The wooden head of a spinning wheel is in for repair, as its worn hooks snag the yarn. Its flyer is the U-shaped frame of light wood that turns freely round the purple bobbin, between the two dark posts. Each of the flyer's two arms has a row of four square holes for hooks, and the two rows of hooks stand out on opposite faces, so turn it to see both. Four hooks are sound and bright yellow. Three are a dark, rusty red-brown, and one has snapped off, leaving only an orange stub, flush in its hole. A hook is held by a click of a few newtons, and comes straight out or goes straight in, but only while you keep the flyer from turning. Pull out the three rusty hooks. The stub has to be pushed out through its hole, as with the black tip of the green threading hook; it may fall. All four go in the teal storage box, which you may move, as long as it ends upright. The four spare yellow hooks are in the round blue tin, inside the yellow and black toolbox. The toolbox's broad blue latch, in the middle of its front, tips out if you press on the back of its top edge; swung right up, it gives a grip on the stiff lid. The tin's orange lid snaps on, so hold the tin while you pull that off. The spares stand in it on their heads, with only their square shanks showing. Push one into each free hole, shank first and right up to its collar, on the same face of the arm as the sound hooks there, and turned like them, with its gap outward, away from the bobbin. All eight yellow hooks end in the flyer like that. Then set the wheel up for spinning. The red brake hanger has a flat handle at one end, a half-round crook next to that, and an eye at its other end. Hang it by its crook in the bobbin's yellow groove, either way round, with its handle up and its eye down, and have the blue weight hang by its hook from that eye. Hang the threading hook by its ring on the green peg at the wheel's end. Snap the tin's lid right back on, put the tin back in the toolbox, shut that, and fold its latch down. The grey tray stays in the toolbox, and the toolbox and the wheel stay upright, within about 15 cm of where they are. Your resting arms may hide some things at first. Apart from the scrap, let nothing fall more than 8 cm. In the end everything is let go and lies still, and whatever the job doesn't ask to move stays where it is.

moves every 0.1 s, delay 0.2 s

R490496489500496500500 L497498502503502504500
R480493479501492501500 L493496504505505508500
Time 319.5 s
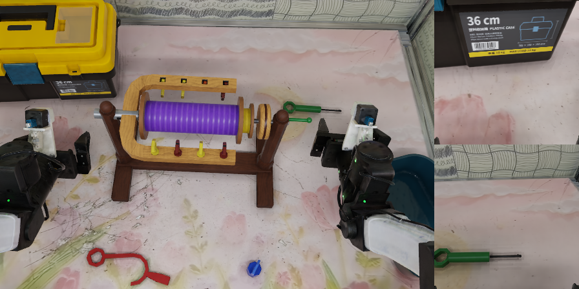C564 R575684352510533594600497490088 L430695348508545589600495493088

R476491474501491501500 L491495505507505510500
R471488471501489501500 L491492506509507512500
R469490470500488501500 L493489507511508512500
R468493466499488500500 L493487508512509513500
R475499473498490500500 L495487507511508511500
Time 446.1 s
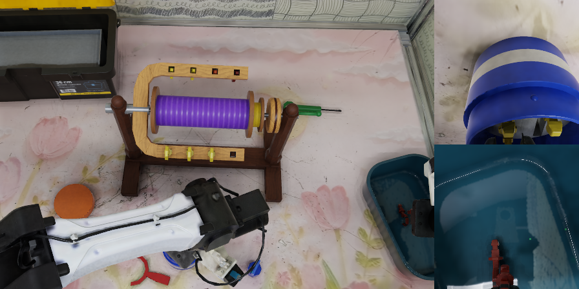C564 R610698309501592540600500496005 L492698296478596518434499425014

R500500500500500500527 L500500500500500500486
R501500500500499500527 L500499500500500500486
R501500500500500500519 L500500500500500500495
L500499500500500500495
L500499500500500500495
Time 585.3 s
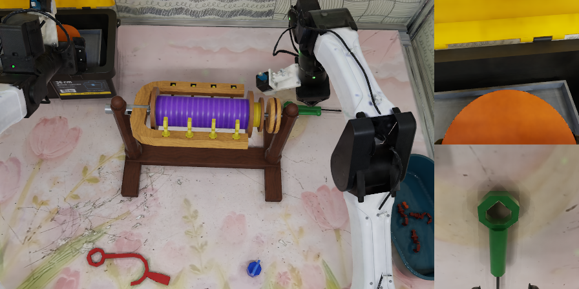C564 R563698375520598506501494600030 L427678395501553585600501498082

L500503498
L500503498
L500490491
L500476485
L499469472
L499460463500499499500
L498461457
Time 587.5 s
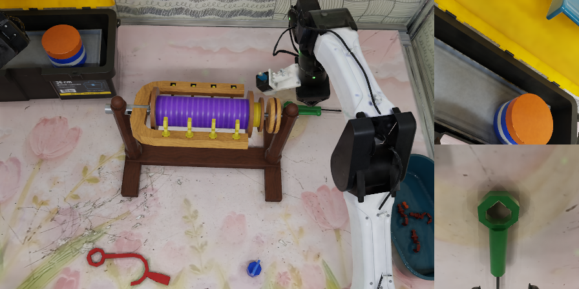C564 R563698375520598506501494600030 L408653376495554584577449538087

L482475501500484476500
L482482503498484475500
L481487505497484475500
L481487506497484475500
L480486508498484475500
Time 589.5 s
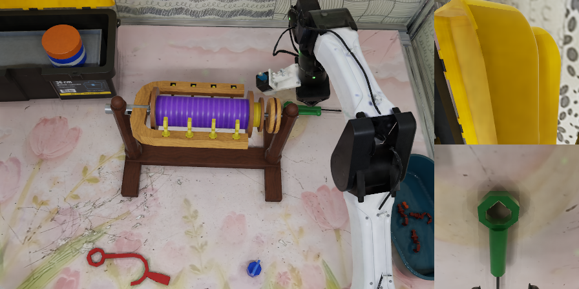C564 R563698375520598506501494600030 L384642402490556582504418557087

L501505508
L501505508
L501505507
L502505506
L502505503
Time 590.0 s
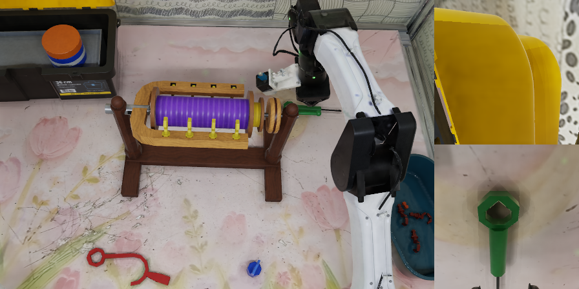C564 R563698375520598506501494600030 L383644406490555583504417556087

L503503501
L503502499
L503501499
L503501500
L503501500
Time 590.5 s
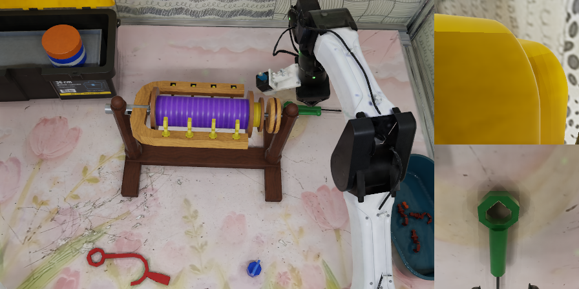C564 R563698375520598506501494600030 L383645407490556583504417556087

L503501500
L503502500
L503502500
L502502500
hold
hold
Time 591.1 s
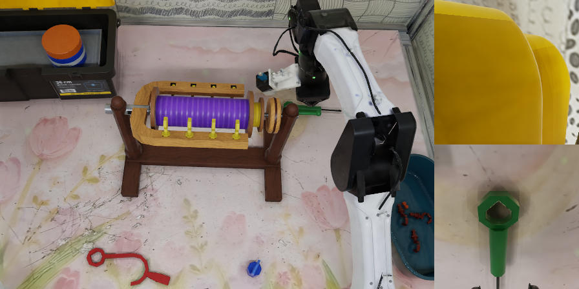C564 R563698375520598506501494600030 L384645407490556582504418557087

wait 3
L498504492498499500500
L499508484495500500500
L499510476493500500500
L499500469494501501500
L500502464491501501500
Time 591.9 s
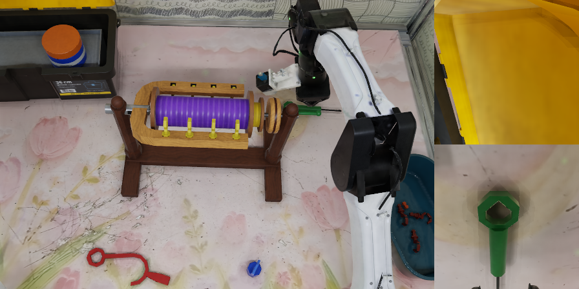C564 R563698375520598506501494600030 L384649406491559580503420559087

L502503465489502501500
L502503469490503501500
L501504470490503500500
L501504470489502500500
L501504470489502500500
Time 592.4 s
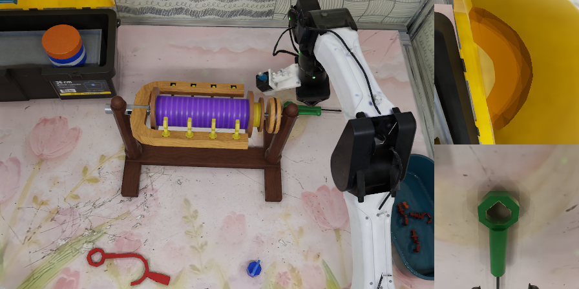C564 R563698375520598506501494600030 L385650401490562578504422563088

L501505469489502500500
L501506468488502500500
L502507467487502500500
L502508467487502499500
L502508467487503499500
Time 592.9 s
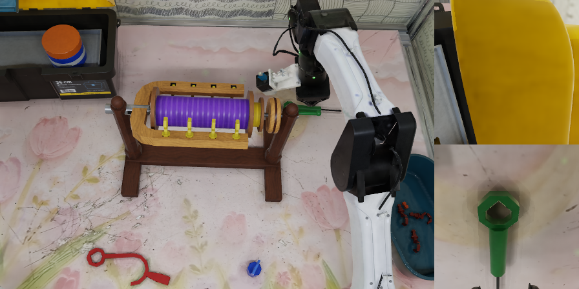C564 R563698375520598506501494600030 L385650397490566575504425567088

L502508467487503499500
L502509466487503499500
L502509466486502499500
L503517456482503499500
L503524447478503499500
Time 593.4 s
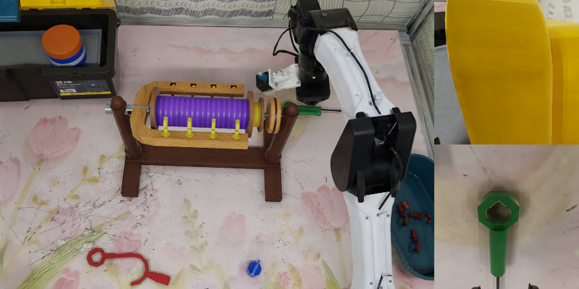C564 R563698375520598506501494600030 L385652393491571570505430571088

L503522450480503499500
L503530448479502498500
L503537448480502498500
L502532456483502499500
L502536460484502499500
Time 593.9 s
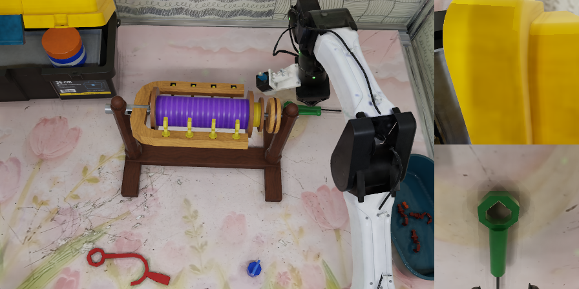C564 R563698375520598506501494600030 L386656384492579561506439579088

L501537466485502499500
L501538470487502499500
L500538474488502499500
L500527481492501500500
L499514488495501500500
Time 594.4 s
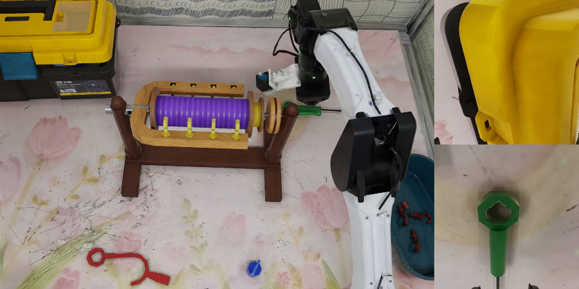C564 R563698375520598506501494600030 L387668373495587549506451587088

L498494492
L498482492497501500500
L506476488497498502500
L514476484498496504500
L525490475496493506500
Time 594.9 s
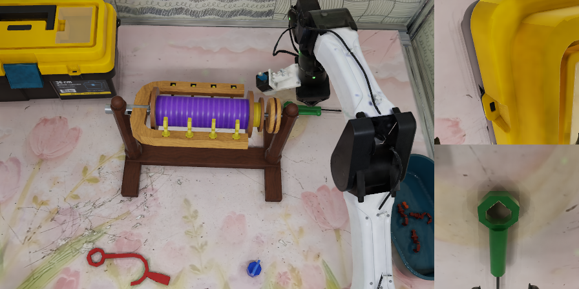C564 R563698375520598506501494600030 L387668371495588547506454588088

L535494470497491507500
L529493472499490507500
L524493475501488509500
L522494478503486510500
L518496479502486509500
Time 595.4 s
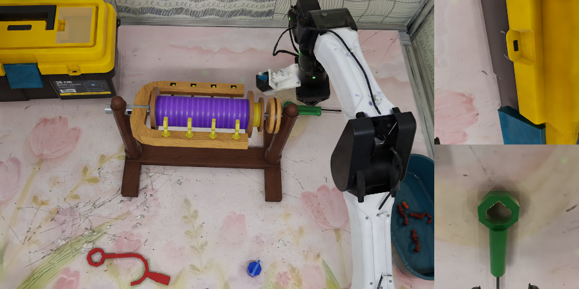C564 R563698375520598506501494600030 L400668364487591541505460591088

L522497479503487509500
L520499478503485510500
L514498480503487509500
L505505488503490506500
L493512494503492504500
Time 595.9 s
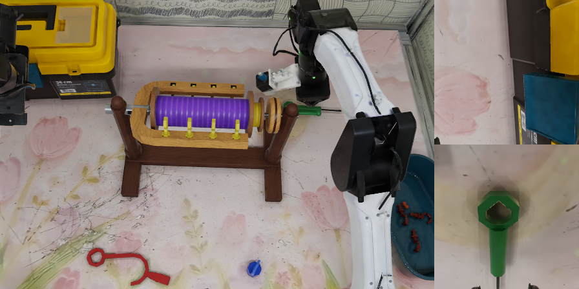C564 R563698375520598506501494600030 L413672358474589537500461592088

L489519496506494503500
L491521499509496502500
L492519505512497501500
L492511512515498500500
L492501514515498500500
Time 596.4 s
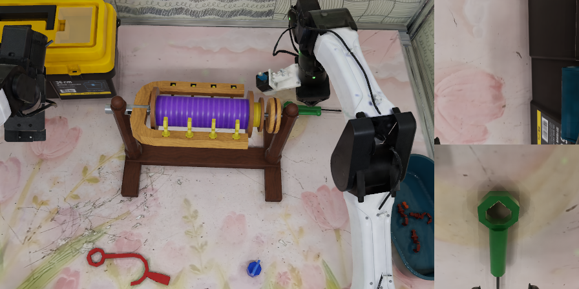C564 R563698375520598506501494600030 L415683355469588537497460592088

L492497515514498500500
L492495514512499500500
L492496512510499500500
L492497507507499501500
L493498506505500501500
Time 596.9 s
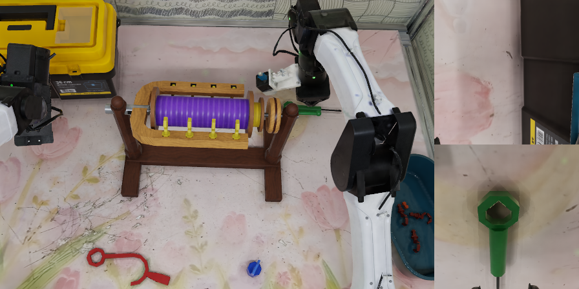C564 R563698375520598506501494600030 L415688360469583547495449586088

L494500505504500501500
L493501504
L493504504
L493505505
L493506505
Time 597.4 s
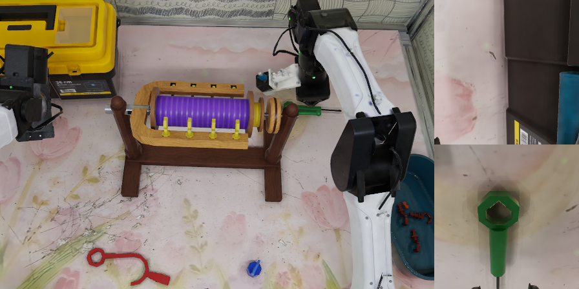C564 R563698375520598506501494600030 L414688363469579553495443582088

L493504505
L494500506
L494497507
L494497507
L494497507
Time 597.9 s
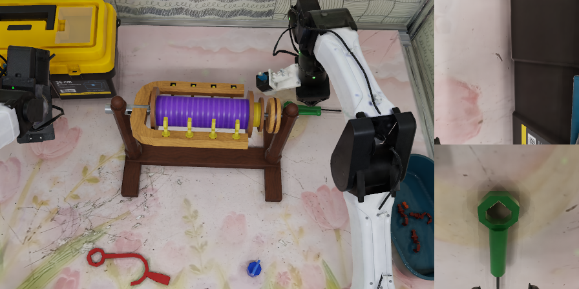C564 R563698375520598506501494600030 L414690362469580551495445584088

L494497507
L495497507503500500500
L497495507504500499500
L499495508504499499500
L499495508504499499500
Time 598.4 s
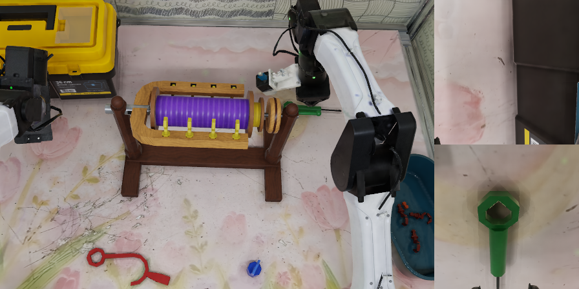C564 R563698375520598506501494600030 L413690362468581550496446584087

L499495508504499499500
L499495508504499499500
L499495508504499499500
L499488498504499499500
L500482489504499499500
L500468483504499499500
L501455477504499499500
L502446477
L502445478
L503462482496500500500
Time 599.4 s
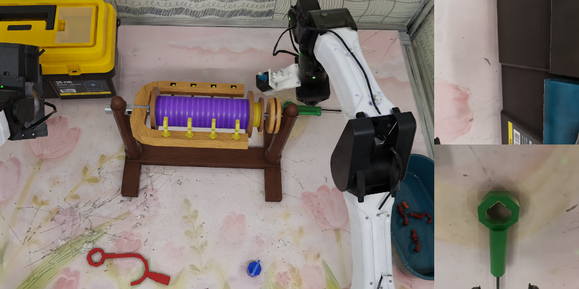C564 R563698375520598506501494600030 L412682362469577555495441581087

L503483479494500500500
L503501475492500500500
L503504477492500500500
L504501480494500500500
L504500482495500500500
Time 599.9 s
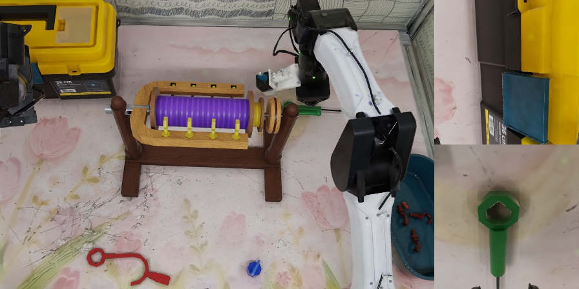C564 R563698375520598506501494600030 L412670362468576556495439579087

L502499484496499500500
L502499488
L502502492
L502504495
L500504498
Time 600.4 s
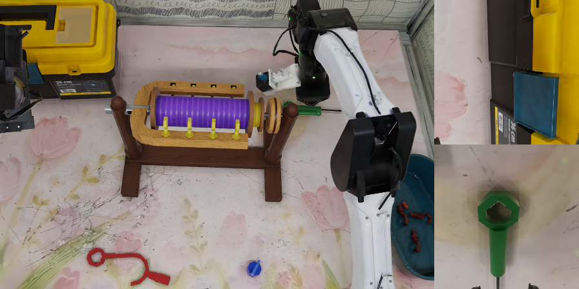C564 R563698375520598506501494600030 L412669358469578553494442581087

L499503499
hold
hold
hold
hold
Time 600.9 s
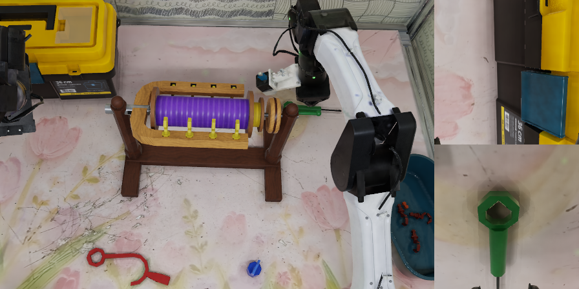C564 R563698375520598506501494600030 L412670356468579552494444583087

R502508499498500500509 L507505489497503499473
R505515498495500500509 L513511476494505498473
R506519497493500500505 L517512471492506497485
R506522497494500500500 L520511467491507496500
R504519496495500500500 L522513465490508495500
R504515496497500500500 L524517460488508494500
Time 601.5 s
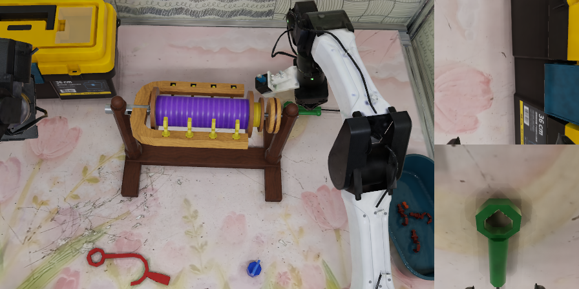C564 R563702376521598503501496600038 L415673350470582549497448586061

R504513498 L519514467490507495500
R504515499 L520514467490507494500
R504513502 L521515465489507494500
R504513502 L524518459487508494500
R504512501 L520514466489506494500
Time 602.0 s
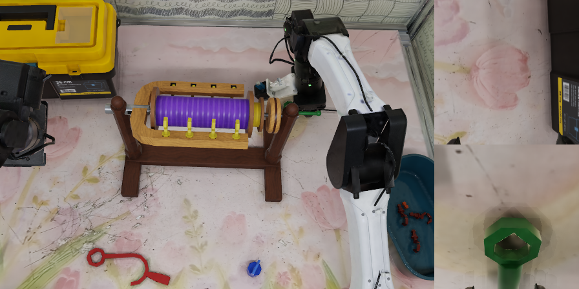C564 R563706374522598500501500600038 L422677337476588542503458591061

R504509501 L519515465489506494500
R504504503 L520516463488506494500
R504503502 L523518458486507494500
R504503501 L519514465488505495500
R504503501 L519514464488505495500
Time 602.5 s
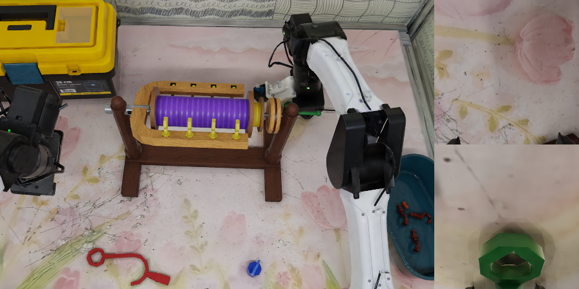C564 R563709374522598500501500600038 L429683325483593533510469594061

R504503500 L520515461488505494500
R502502500 L522518456486506494500
L517514463487505495500
L517514463487504495500
L519515461487505495500
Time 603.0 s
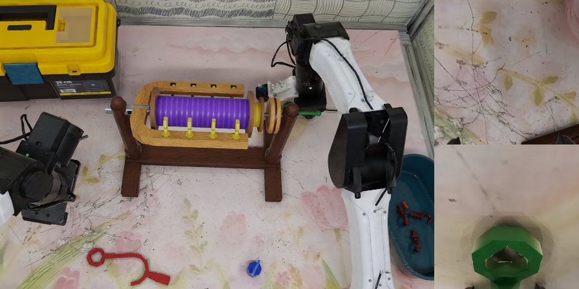C564 R564709375521598500501500600038 L437688312489597523518479596061

L520516456486505495500
L517513462487504495500
L514510467488502495500
L512509471489502496500
L511508472490502497500
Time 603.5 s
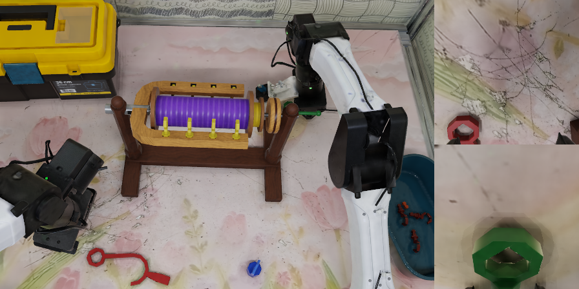C564 R564710375521598500501500600038 L443693300494599513525489596061

L509507475490501497500
L506506478491501497500
L505505481492500498500
L505504481492501498500
L505504482492501498500
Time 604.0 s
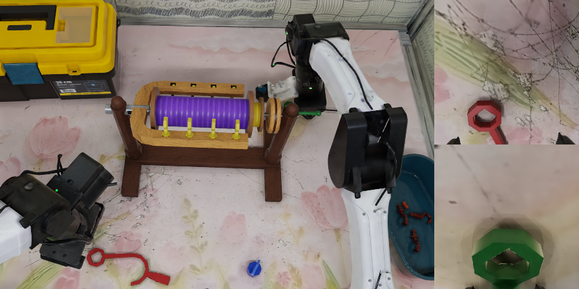C564 R564710375521598500501500600038 L447696294497600507528494596061

L504504482492500498500
L504504482493500499500
L503502485493500499500
L501501488494500499500
L500501490494499499500
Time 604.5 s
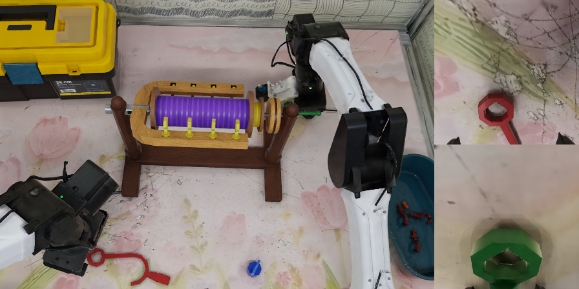C564 R564710375521598500501500600038 L449697291499600504530497595061

L500501490494499500500
L499501490495499500500
L499501490495499500500
L499501491495500500500
L499500493496500500500
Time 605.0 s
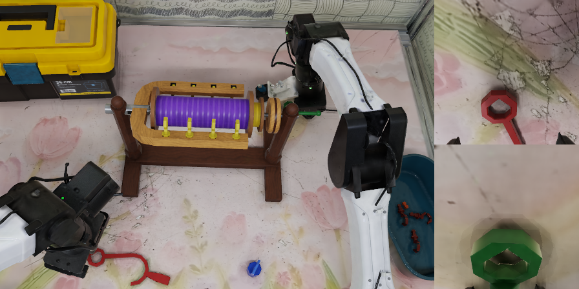C564 R564710375521598500501500600038 L449697290499600502529498596061

L500500496
hold
hold
hold
hold
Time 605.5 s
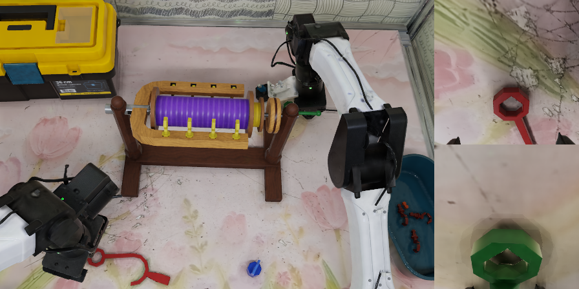C564 R564710375521598500501500600038 L449697288500600498529502596061

hold
hold
hold
hold
R500500500500500500462
R500500500500500500462
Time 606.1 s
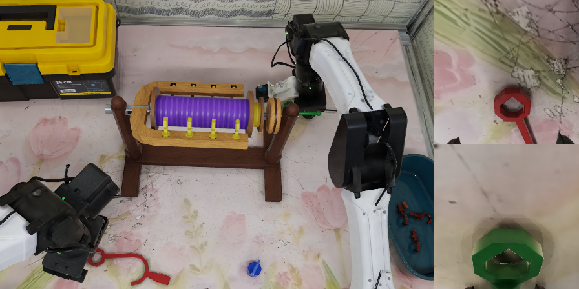C564 R564710375521598500501500600038 L449697288499600498529502596061

R500500500500500500484
R500500500500500500488
R500500500500500500488
R500500500500500500488
R500487497
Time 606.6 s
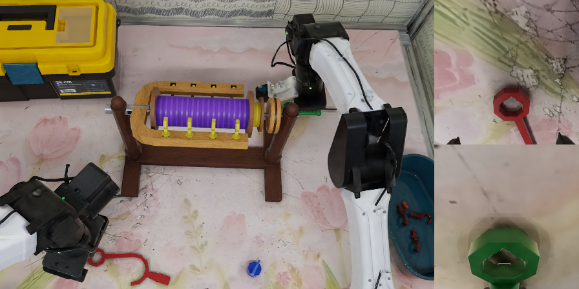C564 R564710375521598500501500600014 L449697288499600498529502596061

R500474494
R500465489502501507490
R501458484504503513490
R500459485507504520490
R501459494511505524490
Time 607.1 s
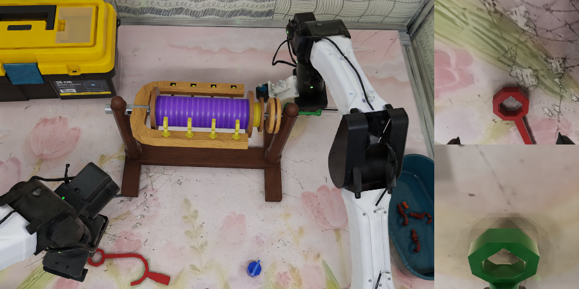C564 R564707372519598497502503600014 L449697288499600498529502596061

R499467501513505526490
R495475502513505527490
R492478501513504528490
R491475501514504529490
R492469501515504529490
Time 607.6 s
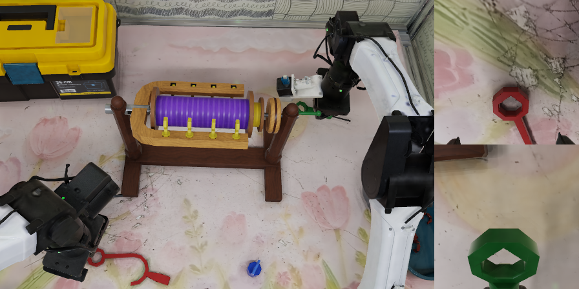C564 R567699365492600499511502599014 L449697288499600498529502596061

R492465500516504529490
R492463497516504529490
R492463494515504529490
R492461492515504529490
R492459490516504529490
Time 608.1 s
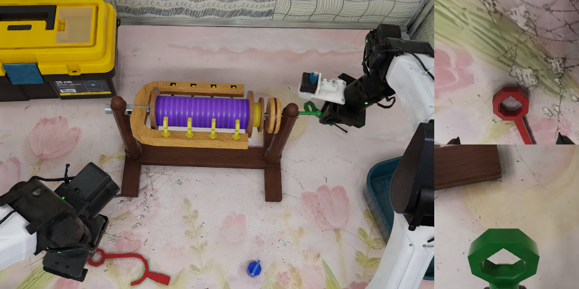C564 R567695361460591509521500598014 L449697288499600498529502596061

R493457486516504528490
R493454483516504528490
R494452481516504528490
R494452479516504529490
R495452476516504529490
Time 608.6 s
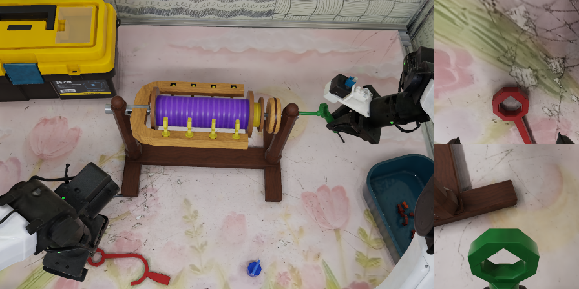C564 R568686353435573521531501595014 L449697288499600498529502596061

R495452474516504529490
R492452473515503529490
R489453472513502529490
R484463481511499522490
R482472489508497515490
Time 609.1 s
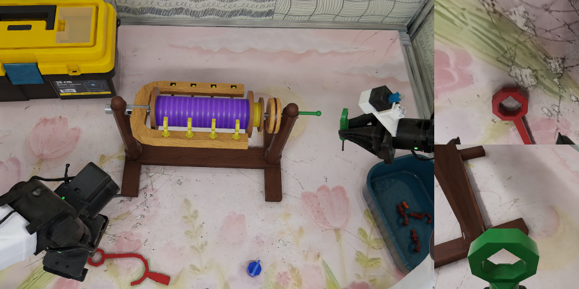C564 R569674343417545533538502592014 L449697288499600498529502596061

R482479495507496509490
R484484497505496506490
R484488499504496505490
R485489500503496504490
R487491502503497504490
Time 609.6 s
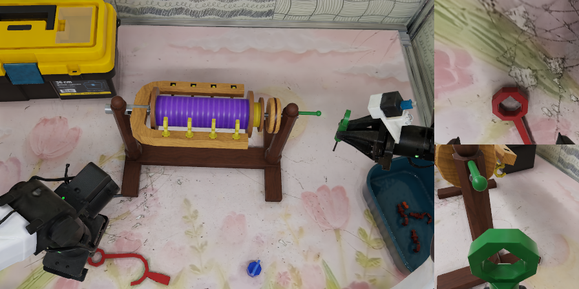C564 R565669340411532532535503594014 L449697288499600498529502596061

R490492502503497504490
R493492501502499504490
R495492500502499503490
R495491499502500503490
R495491499503500503490
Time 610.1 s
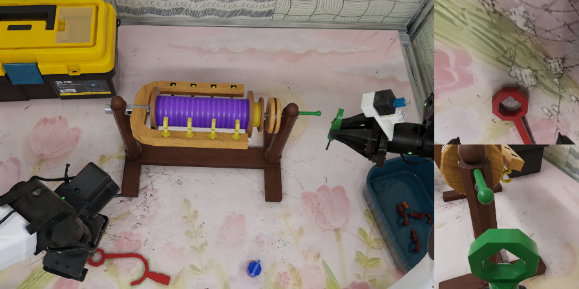C564 R562669340410531529532503595014 L449697288499600498529502596061

R495491500503500503490
R496492499503500502490
R497494499
R499495499
R499497499
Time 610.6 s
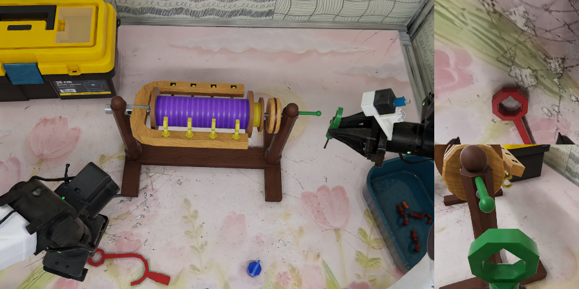C564 R561668341409529529531502595014 L449697288499600498529502596061

R500498499
hold
hold
hold
hold
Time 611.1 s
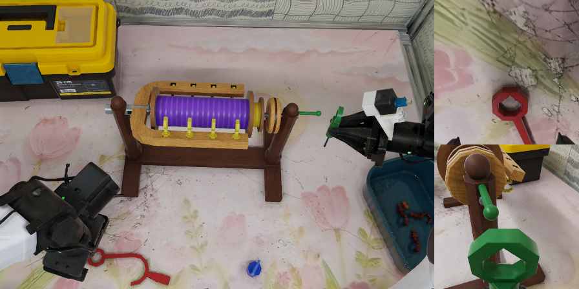C564 R561667340409528530531501595014 L449697288499600498529502596061

R495501500499498500490
R490500501500496500490
R486500501500495500490
R485500502500494500490
R487500504500495500490
R489500505500495500490
R489502505500496500490
R490503505499496500490
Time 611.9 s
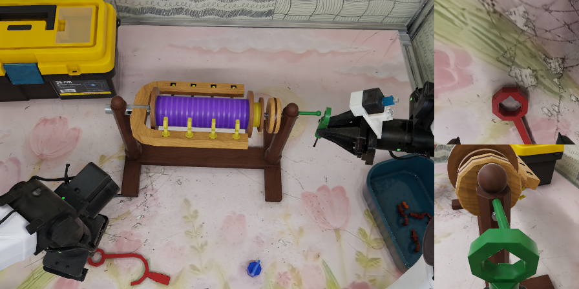C564 R555666340407528524525500597014 L449697288499600498529502596061

R493505505499497500490
R491505504499496500490
R489504504499495500490
R488503503499495500490
R492505503497496500490
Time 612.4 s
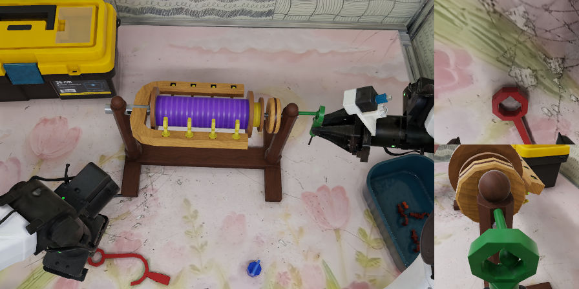C564 R552666340406528521521498598014 L449697288499600498529502596061

R495507502496498501490
R498508502496499501490
R500508502496499501490
R500507502497499501490
R500507502497500501490
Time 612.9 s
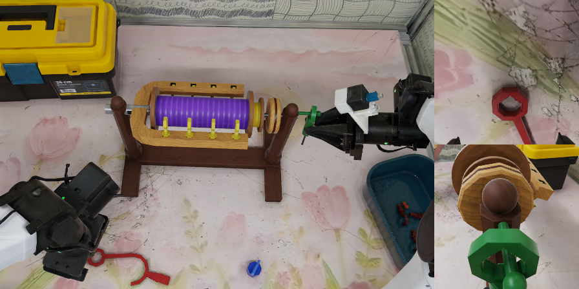C564 R549666340406528518518498598014 L449697288499600498529502596061

R500506502
R500506502
R500505502
R500504502
R500502502
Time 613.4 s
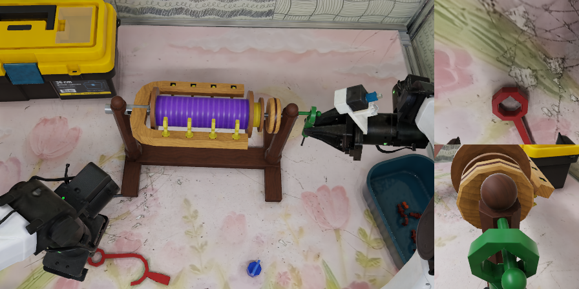C564 R549667340405528517518500598014 L449697288499600498529502596061

hold
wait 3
L501506499
L503512499
L504517499
L503521497
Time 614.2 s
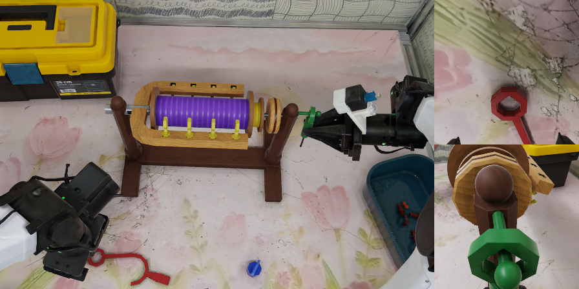C564 R549668341405527517518501598014 L450697288500600499529501596061

L502521496
L502520497
L501519497
L500518498
L500515497
